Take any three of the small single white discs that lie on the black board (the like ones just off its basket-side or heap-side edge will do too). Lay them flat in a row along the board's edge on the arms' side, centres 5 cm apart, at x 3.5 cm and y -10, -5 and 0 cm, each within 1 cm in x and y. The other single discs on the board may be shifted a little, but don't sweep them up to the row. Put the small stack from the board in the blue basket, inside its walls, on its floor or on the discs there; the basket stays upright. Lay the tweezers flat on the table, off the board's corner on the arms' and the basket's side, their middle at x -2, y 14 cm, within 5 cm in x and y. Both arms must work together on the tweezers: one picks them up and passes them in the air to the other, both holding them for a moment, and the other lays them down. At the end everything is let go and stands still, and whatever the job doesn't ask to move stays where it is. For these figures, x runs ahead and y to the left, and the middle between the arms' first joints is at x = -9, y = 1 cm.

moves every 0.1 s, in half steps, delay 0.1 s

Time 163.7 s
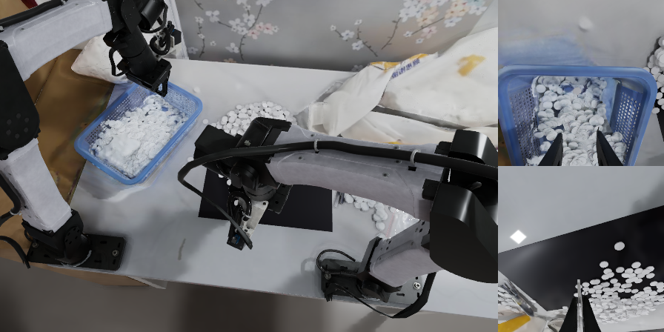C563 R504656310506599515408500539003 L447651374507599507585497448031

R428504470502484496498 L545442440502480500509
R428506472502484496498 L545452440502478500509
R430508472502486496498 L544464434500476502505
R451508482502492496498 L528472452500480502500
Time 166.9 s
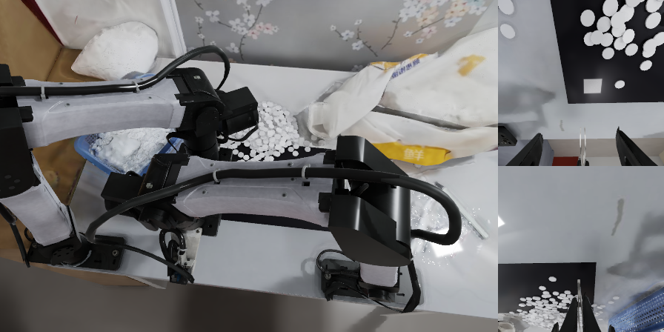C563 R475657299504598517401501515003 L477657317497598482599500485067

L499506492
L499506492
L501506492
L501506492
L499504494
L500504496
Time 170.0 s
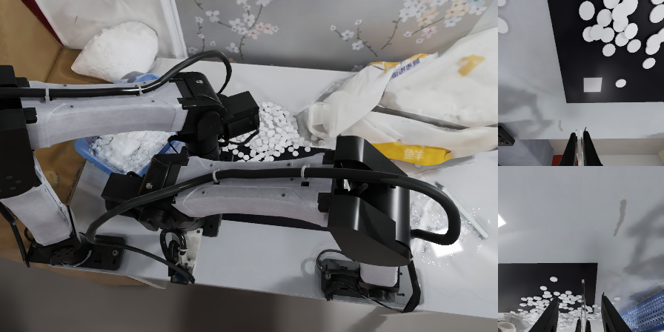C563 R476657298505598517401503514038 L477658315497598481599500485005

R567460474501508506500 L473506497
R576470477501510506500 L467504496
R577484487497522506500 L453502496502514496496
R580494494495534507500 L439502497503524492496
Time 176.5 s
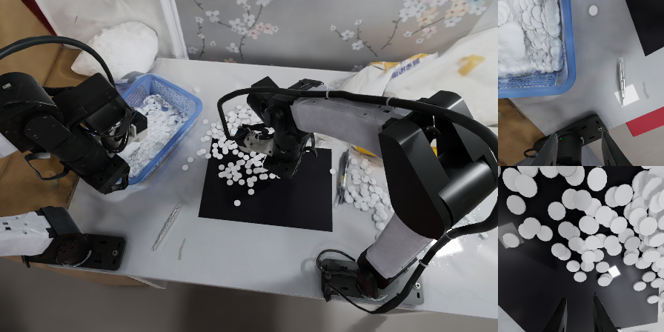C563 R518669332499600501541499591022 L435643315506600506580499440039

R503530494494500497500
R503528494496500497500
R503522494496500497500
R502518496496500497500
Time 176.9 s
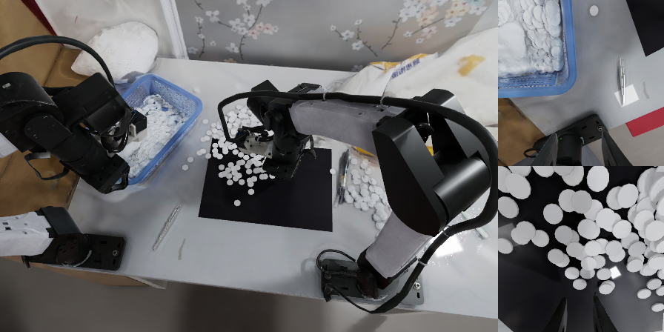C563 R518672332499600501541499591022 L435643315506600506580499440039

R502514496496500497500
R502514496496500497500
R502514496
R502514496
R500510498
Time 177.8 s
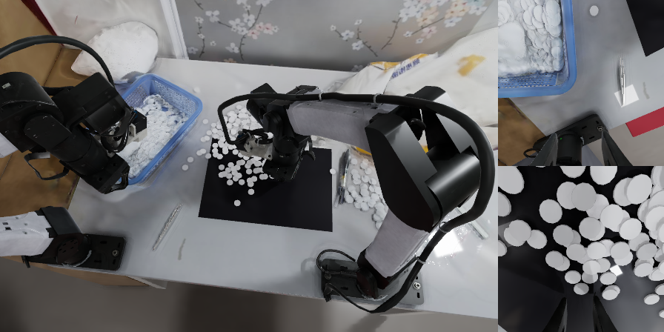C563 R519674331500600499541501591022 L435643315506600506580499440039

R498506502
R497512504
R497516504
R498512502
R502506500
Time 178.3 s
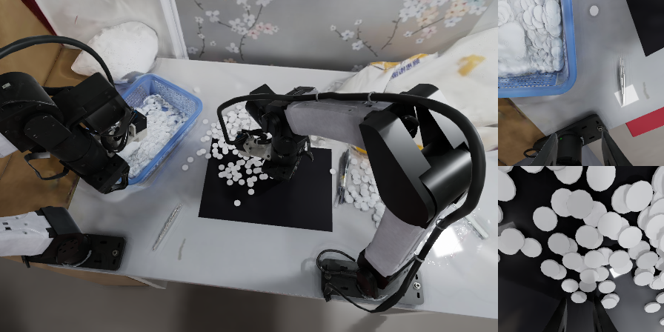C563 R518676332500600499542500591022 L435643315506600506580499440039

R502506500
R502506498
R500506498
R502506498
R502506500
R502506500
R502506498
R500506498
R502506498
R502506500
R502506500
R502506498
R500506498498498500488
R502506498498500500488
R502506496498498500495
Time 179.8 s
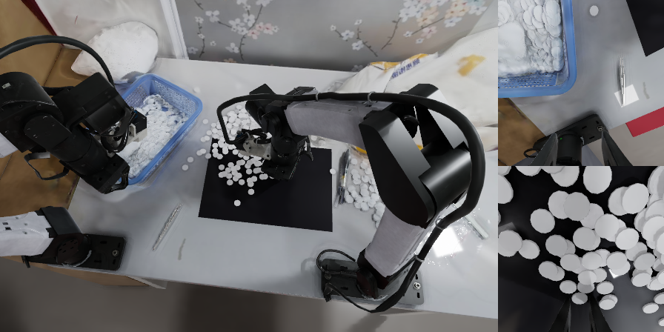C563 R518676333500600500542500591015 L435643315506600506580499440039

R501506494
R501506494
R501506494
R501496494
R501486494
R502470496
R500454498
R495454505
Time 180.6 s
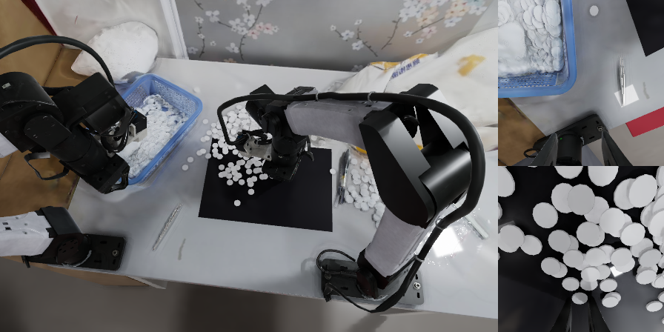C563 R519675331502600497542502591014 L435643315506600506580499440039

R485456522509500507500
R483460524511500507500
R485462522511500507500
R487464522511500507500
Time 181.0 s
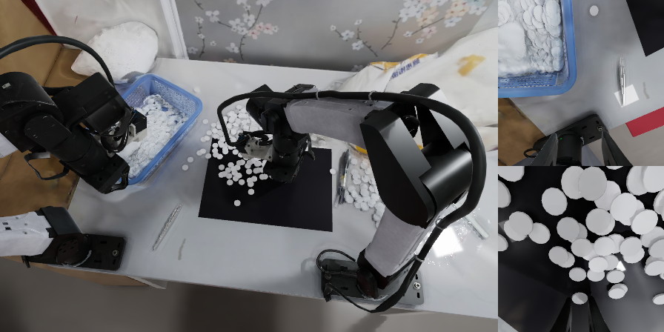C563 R519674330503600495542504591014 L435643315506600506580499440039

R489464522511500507500
R490470517511500505500
R493478511506498503500
R499490506
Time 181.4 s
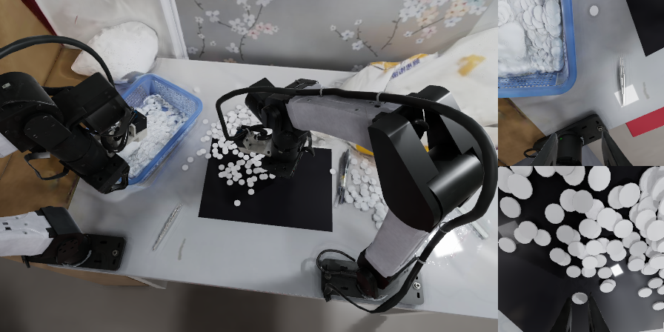C563 R518671332500600498542501591014 L435643315506600506580499440039

hold
hold
R500500500500500500506
R498502470500508500500
R497502442500516500500
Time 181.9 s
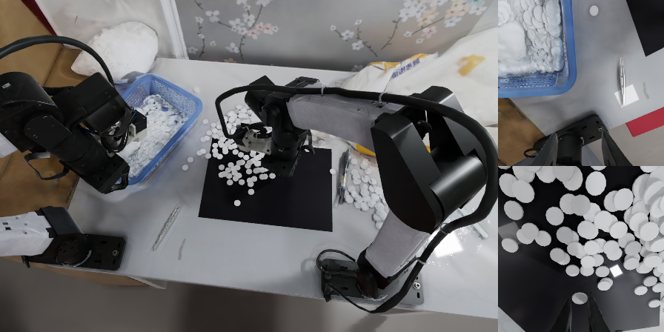C563 R517670332499600499542501591014 L435643315506600506580499440039

R498506414500524498500
R499514405498530496500
R502516417498530496500
R504518433498530496500
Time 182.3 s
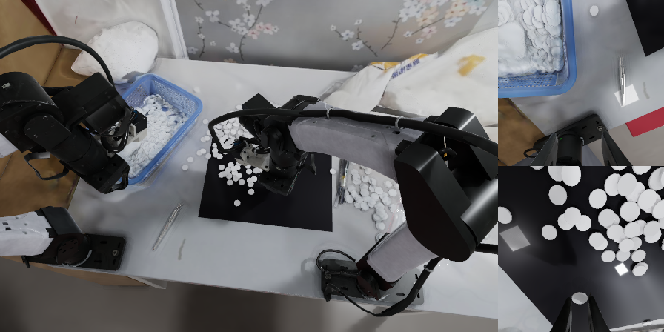C563 R516668320499600500548500588014 L435643315506600506580499440039

R505520443498528496500
R506522451498524496500
R508520465498520496500
R509522471498516496500
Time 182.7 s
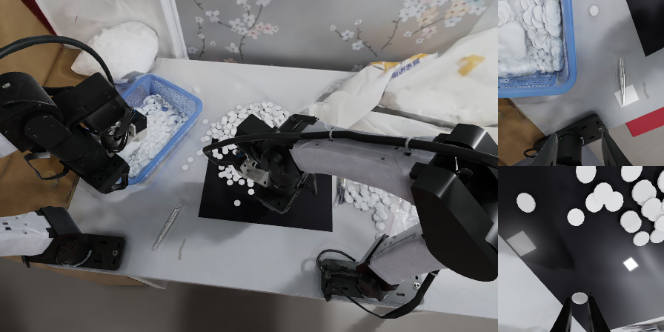C563 R516669312499600500556500583014 L435643315506600506580499440039

R507526475498514498500
R509528473498512496500
R509526473498510496500
R510528479498508496500
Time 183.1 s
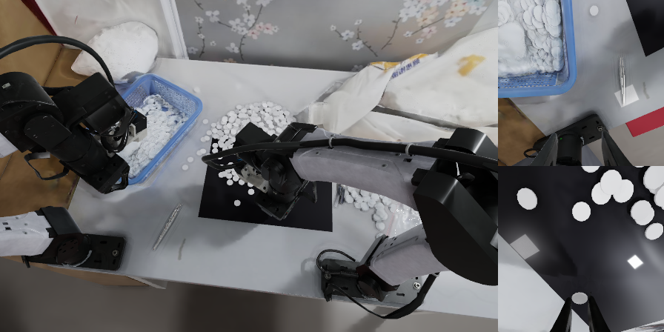C563 R515670310499600500560500580014 L435643315506600506580499440040

R510530485498508496500
R510532487498506496500
R512528486497504494500
R514524484495502495500
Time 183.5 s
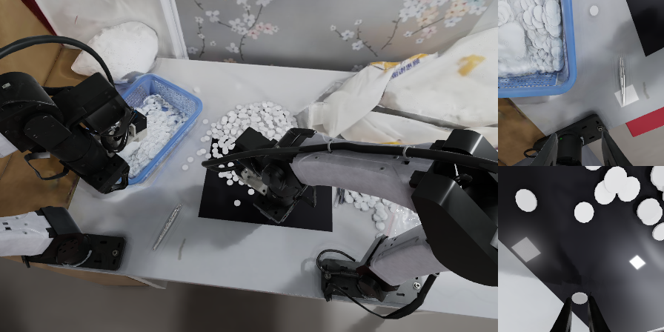C563 R515672309498600501562500578014 L435643315506600506580499440040

R512522486495502495500
R512522486495502495500
R512522486495502495500
R512522486495502495500
R511518489497502494500
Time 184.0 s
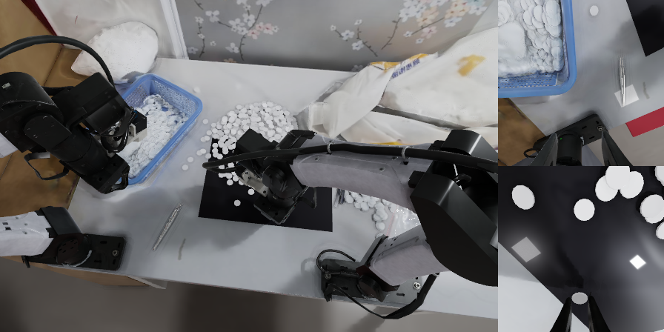C563 R515673309499600501562500578014 L435643315506600506580499440040

R507514491
R503508496
R504504500
hold
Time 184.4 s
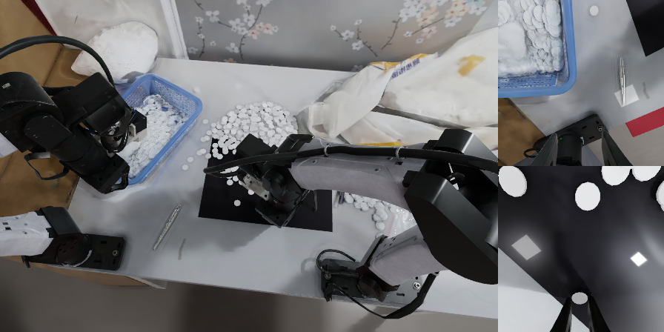C563 R516675307500600499563500578014 L435643315506600506580499440040

hold
hold
R500500500500500500517
R500500500500500500517
R500500500500500500510
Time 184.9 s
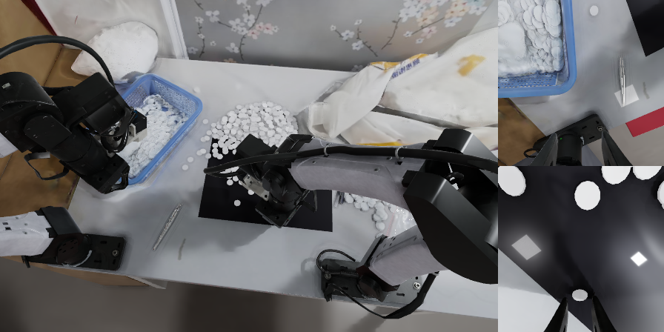C563 R516675307500600499563500578025 L435643315506600506580499440040

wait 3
R500488500
R500474500
R489462509500516500500
R474450521502530504500
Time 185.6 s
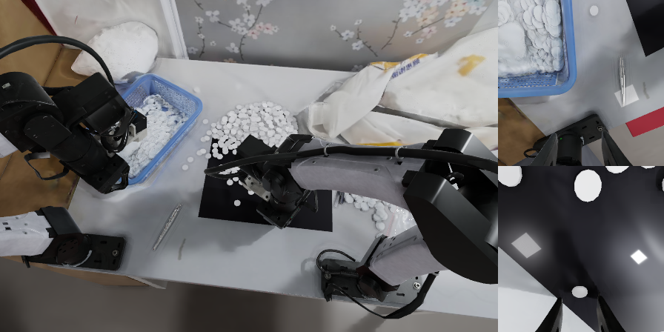C563 R518674306503600497564500577030 L435643315506600506580499440040

R454452540507542507500
R451466544505550505500
R453482544502554504508
R455486544502556504508
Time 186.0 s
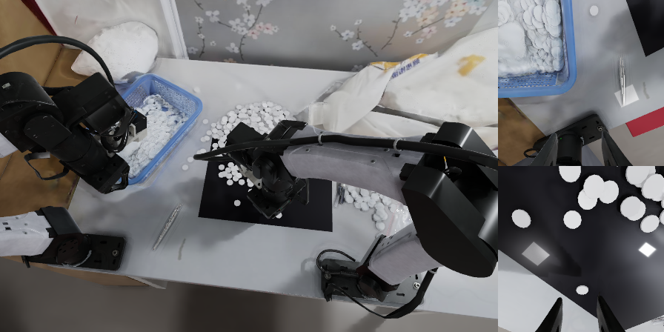C563 R512670310501600499577500564032 L435643315506600506580499440040

R455486544502558504500
R453484546502558504500
R457490543502556502500
R464496539502552502500
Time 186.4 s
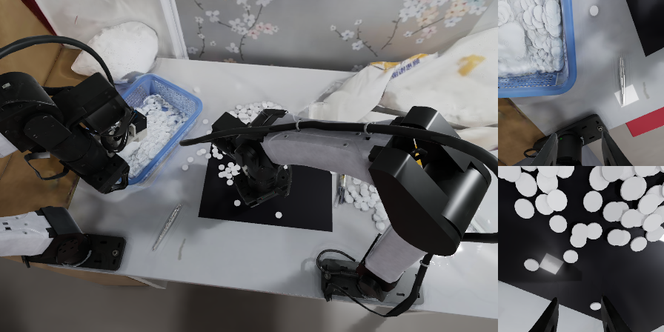C563 R505670316501600499591499542038 L435643315506600506580499440040

R472498534502544502500
R479500527502532502500
R485502524502522504500
R489504522502516504500
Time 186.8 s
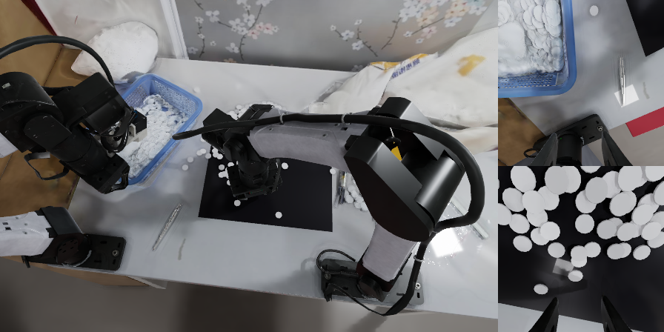C563 R503672318503600498597498524038 L435643315506600506580499440040

R489502522502512504500
R490504515502508504500
R490506515502506504500
R494506513
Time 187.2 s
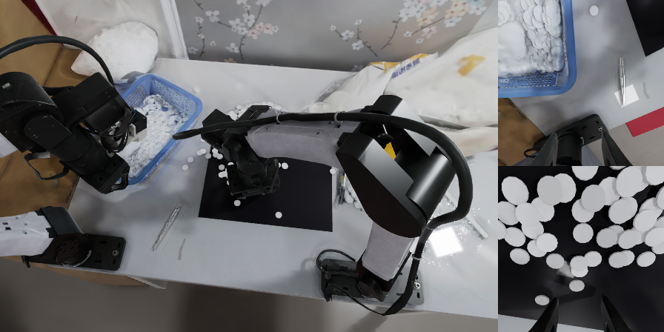C563 R501674319502600499598498519038 L435643315506600506580499440040

R499504508
R501502508
R501500506
R501500506
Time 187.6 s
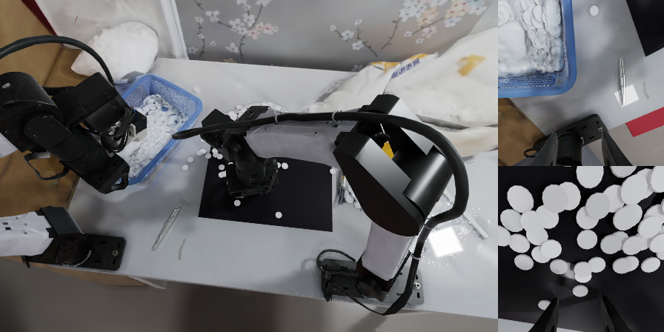C563 R501674320501600499598499519038 L435643315506600506580499440040

R501500506
R501500506
R501500506
R499498506
R498498504
R496498502
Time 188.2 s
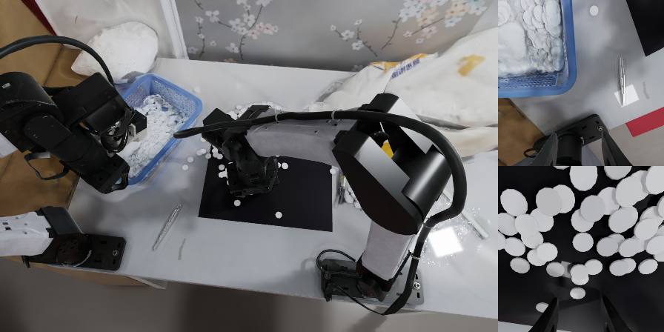C563 R501675320502600499598499518038 L435643315506600506580499440040

R496498502
R496498502
R496498502
R496502502
R494508503
R494510501
R498508498
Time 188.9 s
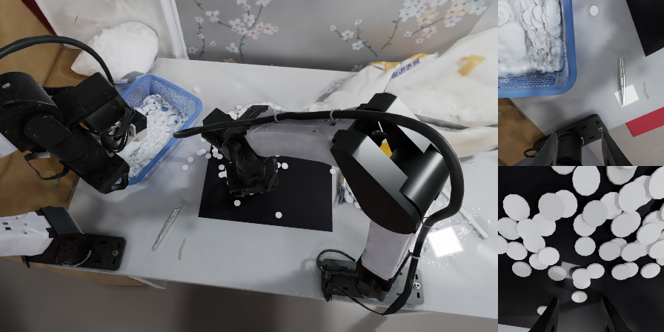C563 R501675321501600499598499518038 L435643315506600506580499440040

R500504498
R500504498
R500504498
R500504498
R500504498
R500504498
R500504498
R500504498
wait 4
R502504500500500500472
R502504500500500500472
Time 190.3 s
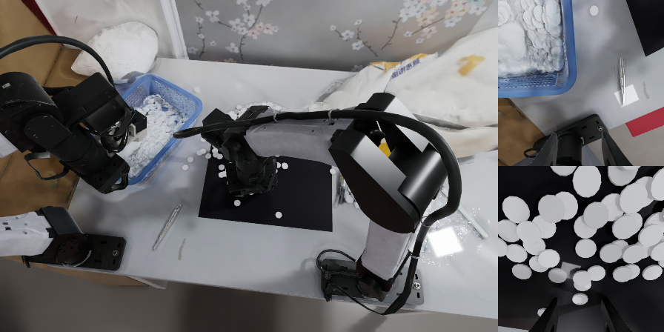C563 R500676321501600500599499517031 L435643315506600506580499440040

R503504496498500498487
R503504494
R503502494
R503502494
R503494496498500498506
R503484496
R503468496
R502452498
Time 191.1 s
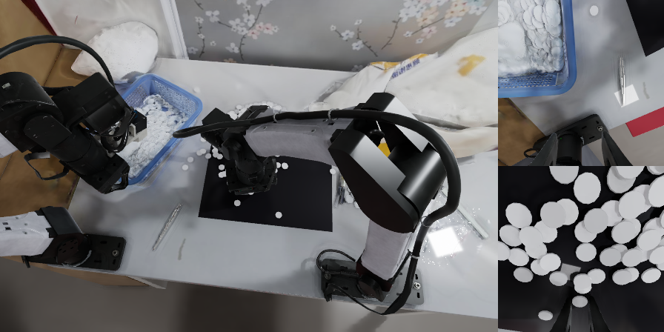C563 R501676321502600500599498517014 L435643315506600506580499440040

R495454505
R487460510505500507500
R489466509505500507500
R491466507505500507500
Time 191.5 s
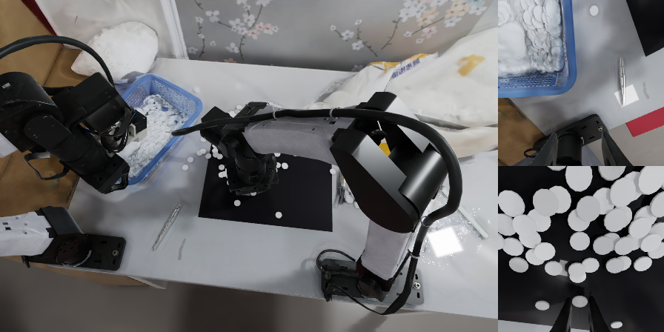C563 R502674320504600498598497517014 L435643315506600506580499440040

R491466507505500507500
R491466507507500505500
R491470509507500507500
R493476509507500505500
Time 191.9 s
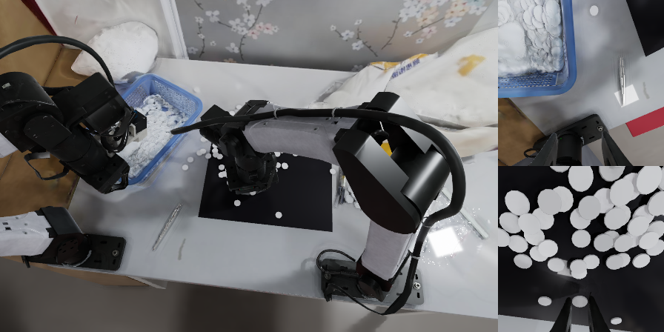C563 R501672321503600498598498517014 L435643315506600506580499440040

R498488502
hold
hold
hold
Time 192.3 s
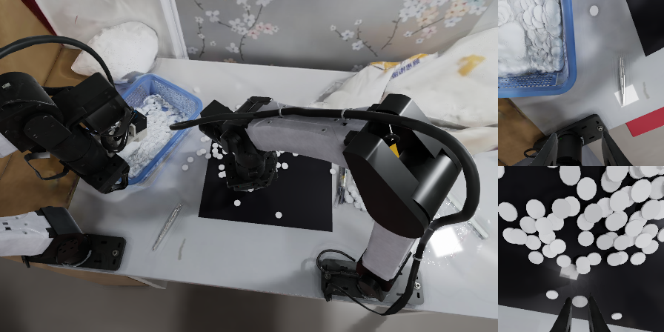C563 R500670321500600500599500517014 L435643315506600506580499440040

R504500485500484500500
R507502471500470500500
R509504459498456498500
R516514448498448496500
R518520447497444494500
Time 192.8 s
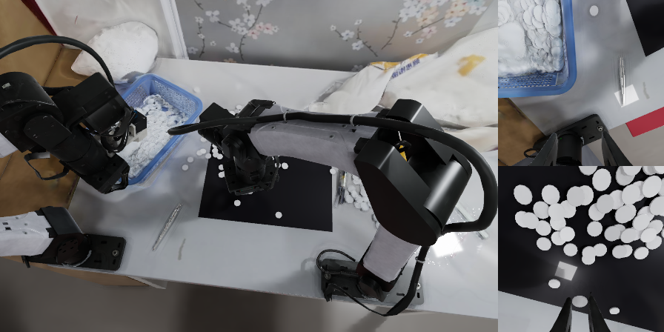C563 R500668318499600501596501529014 L435643315506600506580499440040

R518522451498446496500
R512520466498458498500
R513522472498464496500
R511526476498466496500
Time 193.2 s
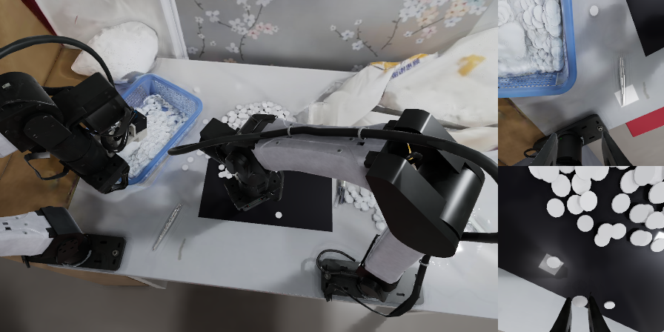C563 R502669313500600500587500549014 L435643315506600506580499440040

R511528476498466496500
R512526480498470498500
R510526485500478498500
R508528487500486498500
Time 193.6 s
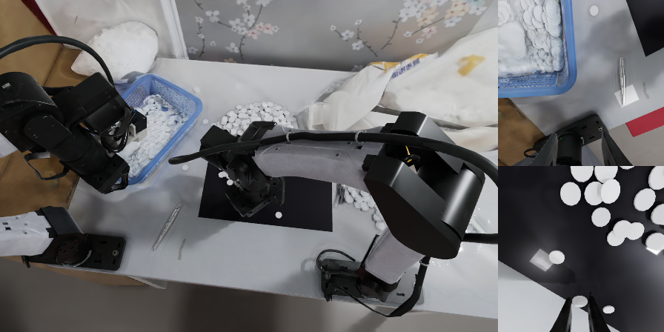C563 R502671311500600500580500560014 L435643315506600506580499440040

R509530489498490496500
R511526489498492496500
R511524489497494494500
R513522488497494494500
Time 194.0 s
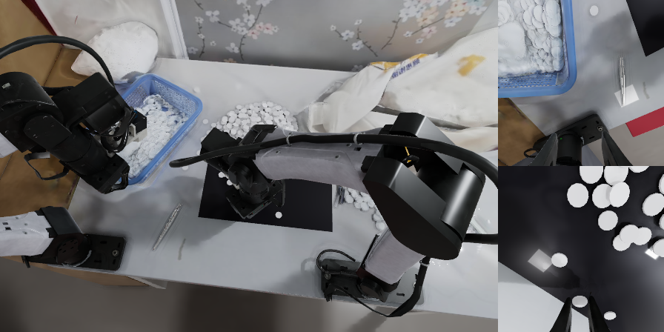C563 R502672311498600501579501562014 L435643315506600506580499440040

R513522488497494494500
R513522488497494494500
R513522488497494494500
R509516491497496494500
R505512495
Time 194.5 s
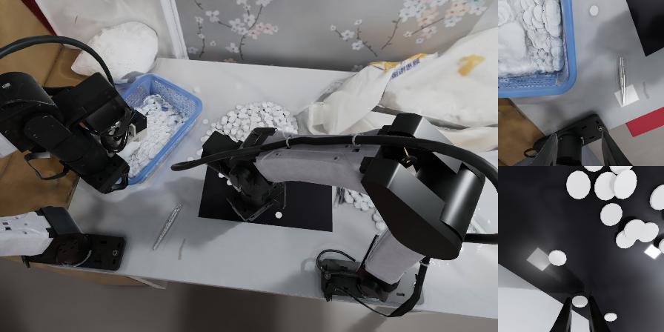C563 R503674310499600500578500563014 L435643315506600506580499440040

R503510496
R504508498
R502504498
hold
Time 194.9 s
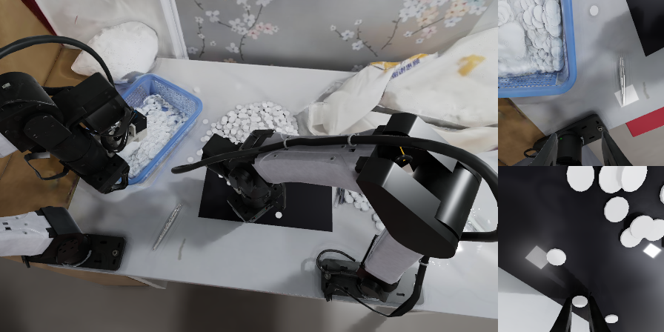C563 R503675309501600499577500564014 L435643315506600506580499440040

hold
hold
R500500502500500500517
R500500502500500500517
R500500502500500500510
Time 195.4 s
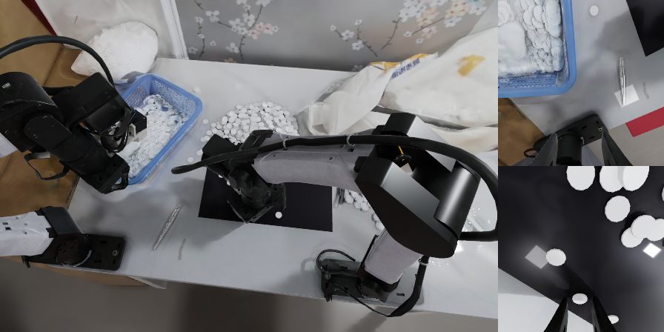C563 R503675309501600499577500564025 L435643315506600506580499440040

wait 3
R500488502
R500478500
R487462508500490502500
R470448518502478504500
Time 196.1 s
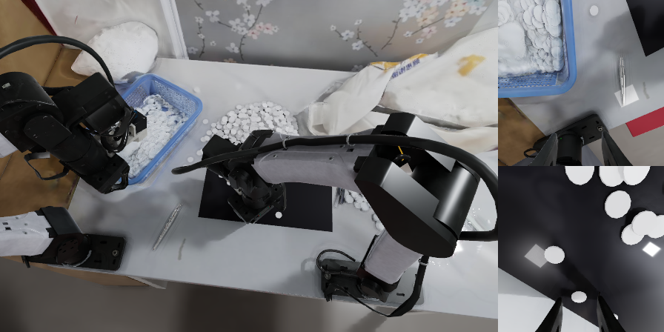C563 R504675308503600498576499564030 L435643315506600506580499440040

R444454533503468508508
R438472534503464508508
R451490524500468504500
R465502514500470502500
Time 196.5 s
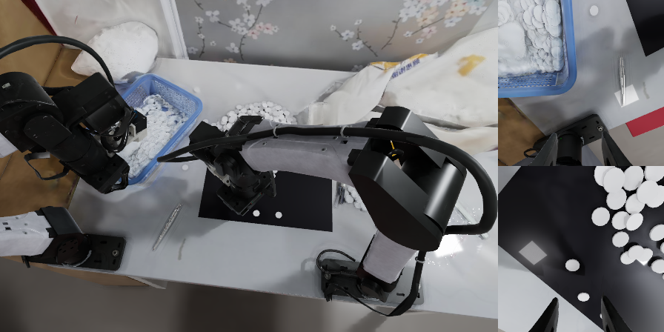C563 R497670313501600499567500574038 L435643315506600506580499440040

R469506512500474502500
R473510509500476502500
R475508509502482504500
R479506509503488506500
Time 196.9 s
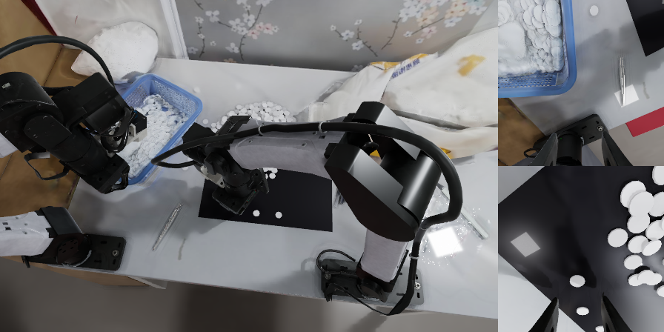C563 R495673314503600498558500582038 L435643315506600506580499440040

R481504508503494506500
R487504506
R490508503
R494510501
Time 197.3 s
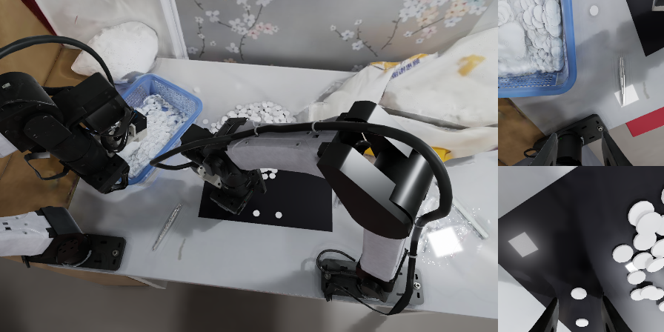C563 R493675315501600499555500584038 L435643315506600506580499440040

R496510500
R500508498
R502506496
R502506496
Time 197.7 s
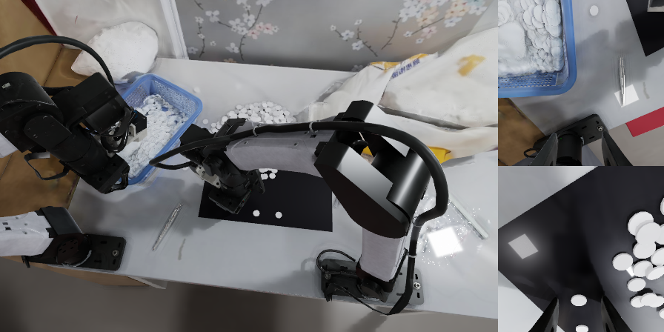C563 R492676315500600500555500584038 L435643315506600506580499440040

R502504496
R502504496
R502504498
R503504496
R504504498
R504504498
R504504498
R502504498
R504504498
R502504498
R502504498500500498472
R502504498500500498472
R502504496498500498487
R503504496
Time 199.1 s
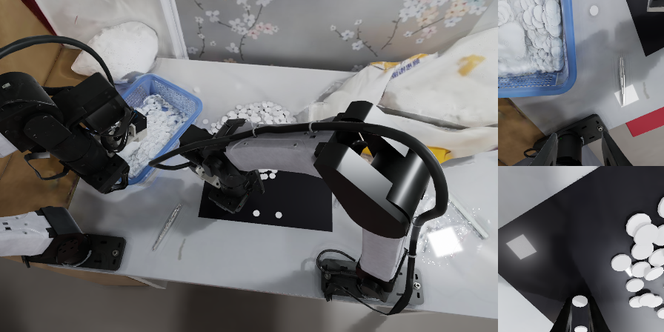C563 R492676316500600501554499584014 L435643315506600506580499440040

R502504496
R503504496
R502494496498500498506
R503484496
R502468496
R500452498
R489454505
R474456515505500511500
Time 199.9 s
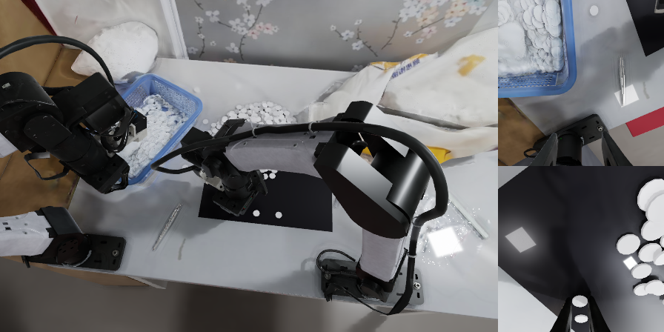C563 R496675313506600497554499584014 L435643315506600506580499440040

R472458516506500513500
R476460515506500513500
R476460515506500513500
R476460515505500511500
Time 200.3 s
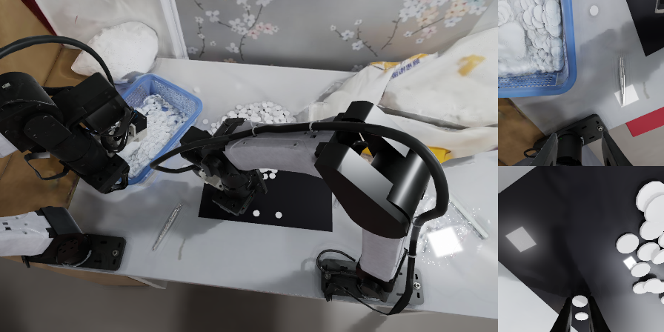C563 R495675313506600497554499584014 L435643315506600506580499440040

R479464513505502511500
R485472510505502509500
R493482505503502506500
R497492504
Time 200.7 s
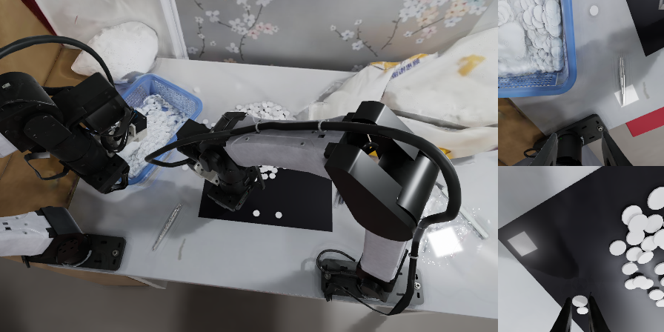C563 R492670315501600499554500584014 L435643315506600506580499440040

hold
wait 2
R497506490500498500500
R492510481500494500500
R491514477500492500500
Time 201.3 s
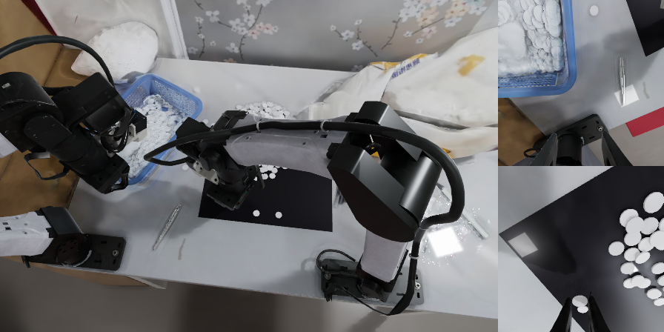C563 R492670315500600499553500585014 L435643315506600506580499440040

R493518475500492498500
R498524480
R502528482500496496500
R508528483
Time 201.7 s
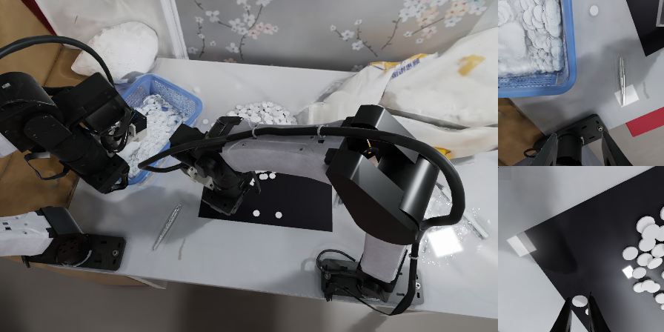C563 R489670313499600500550500587014 L435643315506600506580499440040

R512534484497498494500
R515538488497500494500
R515536488497500492500
R516534486497500492500
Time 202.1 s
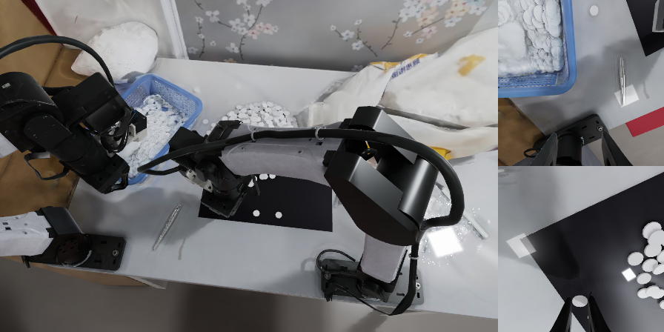C563 R489671312498600501549500587014 L435643315506600506580499440040

R515532488497500492500
R517530488497500492500
R517528488497500492500
R515528488497500492500
